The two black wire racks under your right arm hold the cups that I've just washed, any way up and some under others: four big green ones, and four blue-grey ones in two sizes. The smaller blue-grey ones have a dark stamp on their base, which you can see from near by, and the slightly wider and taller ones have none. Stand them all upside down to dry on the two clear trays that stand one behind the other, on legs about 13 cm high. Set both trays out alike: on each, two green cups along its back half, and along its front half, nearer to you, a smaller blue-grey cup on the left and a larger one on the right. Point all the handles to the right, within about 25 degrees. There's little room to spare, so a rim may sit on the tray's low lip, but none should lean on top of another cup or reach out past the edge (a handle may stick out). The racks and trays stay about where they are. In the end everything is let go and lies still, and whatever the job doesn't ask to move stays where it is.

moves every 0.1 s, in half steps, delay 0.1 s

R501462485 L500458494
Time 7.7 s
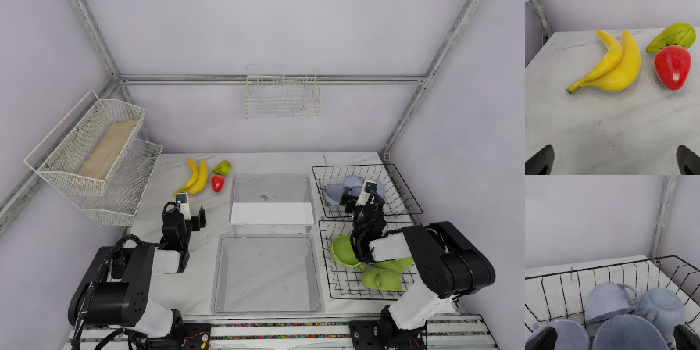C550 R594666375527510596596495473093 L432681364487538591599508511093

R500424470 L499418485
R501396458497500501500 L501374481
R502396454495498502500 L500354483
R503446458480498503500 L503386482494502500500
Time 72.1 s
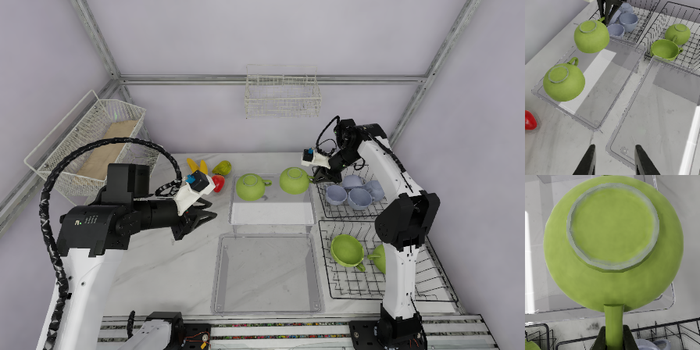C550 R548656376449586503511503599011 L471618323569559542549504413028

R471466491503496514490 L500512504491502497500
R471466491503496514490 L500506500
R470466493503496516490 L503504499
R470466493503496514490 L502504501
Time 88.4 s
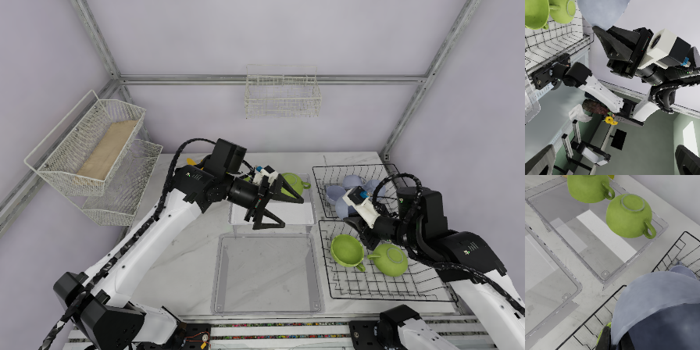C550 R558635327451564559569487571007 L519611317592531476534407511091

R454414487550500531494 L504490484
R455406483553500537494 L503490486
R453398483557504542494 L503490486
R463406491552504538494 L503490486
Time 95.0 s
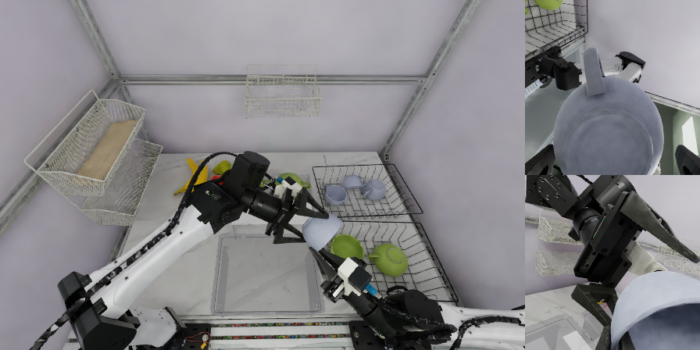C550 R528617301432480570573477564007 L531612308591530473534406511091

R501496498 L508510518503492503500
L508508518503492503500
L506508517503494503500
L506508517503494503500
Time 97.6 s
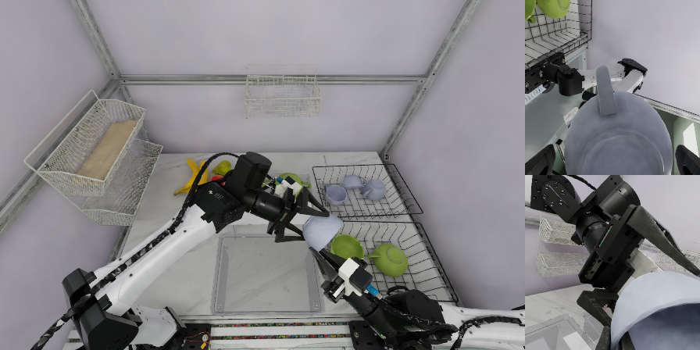C550 R528617300431479570573477565007 L532614310592532476535407512091

L502490501
L500492500
L500498496
L498502495
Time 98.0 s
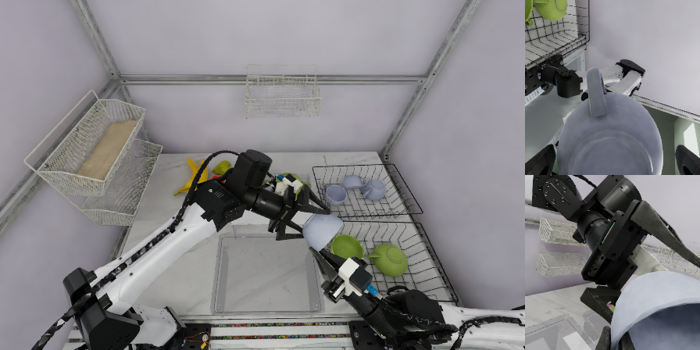C550 R528617300431479570573477565007 L533613311592531476534407511091

L498502495499502502460
L498500495499502502460
R498504499 L500498496502502501460
R498504499 L500498496502502501460
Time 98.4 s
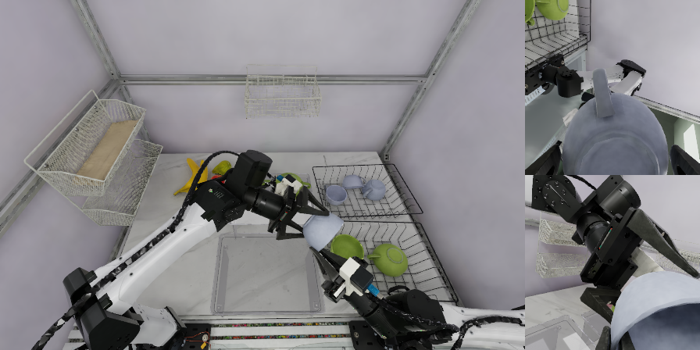C550 R528616300431479570573477565007 L532613311592532477535407512083

R498504499 L500498496502502501460
R499504502 L500498496
R499504502 L500498496
R499504502499500497517 L500500496
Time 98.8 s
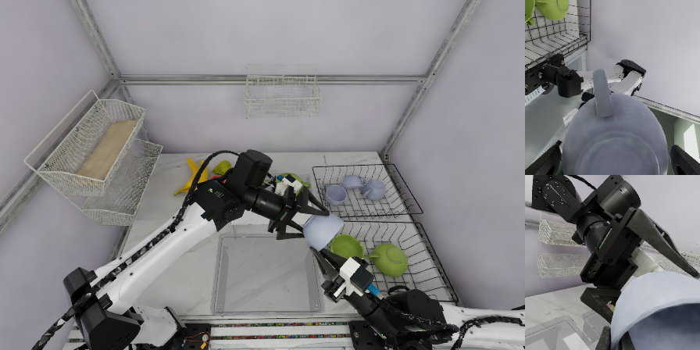C550 R528616300431479570573477565007 L532613311592532476535407512083

R498506499499500497517 L500500496
R498506499499500497514 L500500496
R497516501 L499492497
R497520503 L499488497
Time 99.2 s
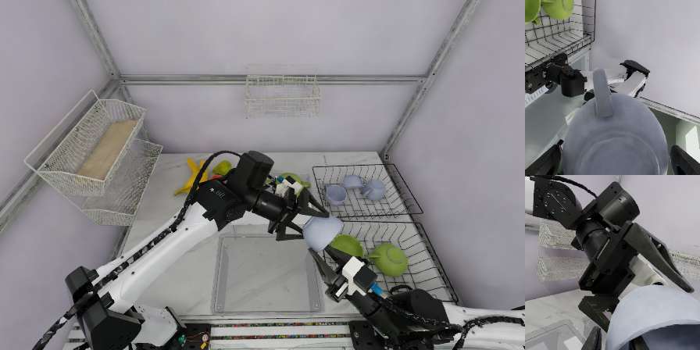C550 R529614300432477569573478565023 L533614311591534476537408512083

R497520503 L499486497
R514526486 L499486497
R530530471 L499486497
R539542470494506493500 L499486497
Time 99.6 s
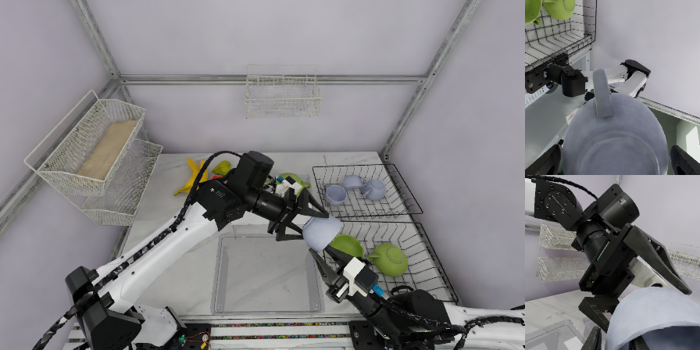C550 R530613299431476569573479565023 L532615310591534476538408512083

R539558480489514490500 L498486499
R529570509479526488510 L494496515515506499490
R520584531471534485510 L490506528531510503490
R522584551466540489505 L485516539541516509490
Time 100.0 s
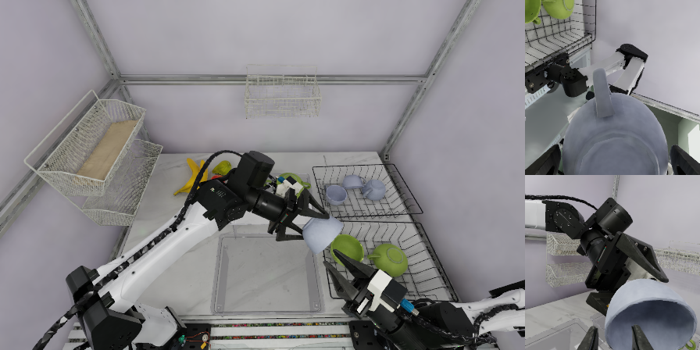C550 R536613294433476570574487566030 L533615310590535475538408508083

R518588556460540492500 L479530545546516513490
R521586559457540495500 L474538546547518517490
R523578558453540500500 L472542541546518519490
R529580555452538502500 L471540538545518521490
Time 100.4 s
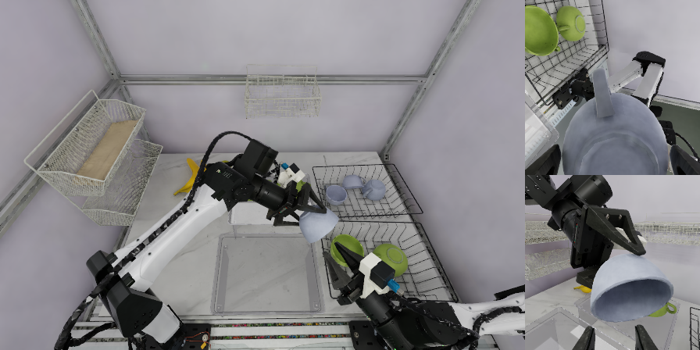C550 R539619301447490584585499553033 L532618318586545478543411484083

R531586554453538500500 L469540538547518524490
R536596552454536498500 L468540539547518524490
R540600549452536497500 L469540542546516526490
R545600545451536499500 L469542544543516529490
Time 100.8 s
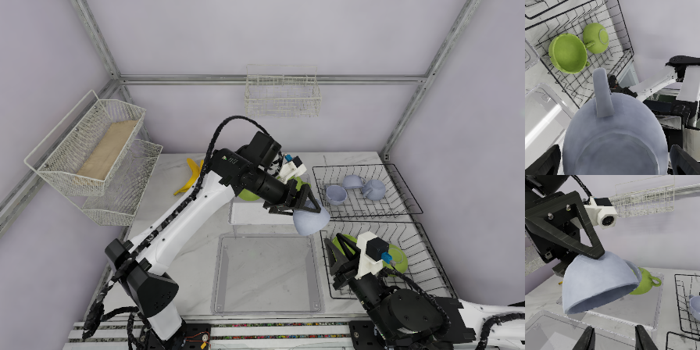C550 R543624309460504592591514539033 L530622324580557482548421463083

R547598539451534501500 L470542546543514529490
R551598534452534503500 L469542548542514531490
R555594531452534503500 L466542547541514532490
R558592528452536503500 L467540550541514534490
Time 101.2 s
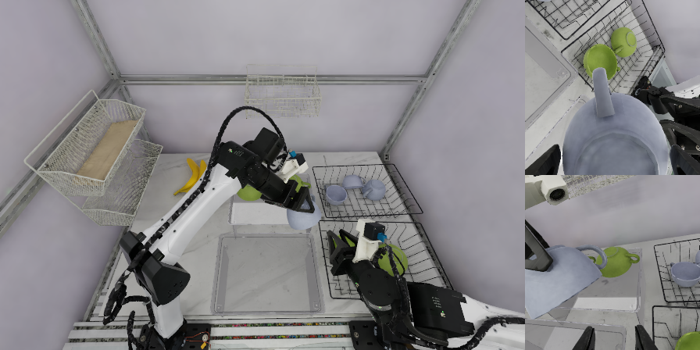C550 R549633317477525594595528516033 L527628332569572492554441440083

R559588524453536506500 L466538551541514534490
R561588518453536506500 L469540550538514535490
R561586514453536506500 L469540550537516537490
R562582510452536508500 L469540548537516539490
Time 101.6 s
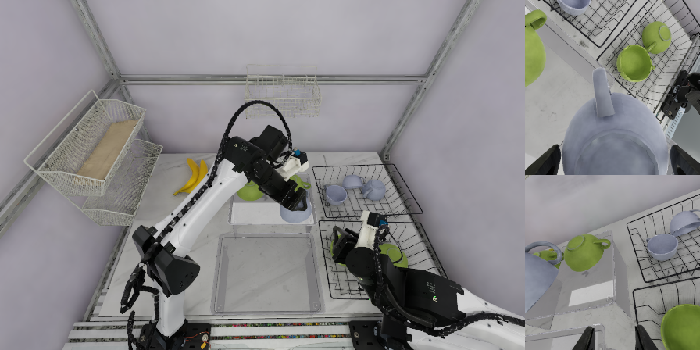C550 R555640322489540591593536496033 L524632338559581502556460428083

R562580506452536508500 L469540548537516539490
R563580502454536509500 L471544543533516538490
R563578498454536509500 L475548538530516535490
R562578495454536509500 L480556531522512527490
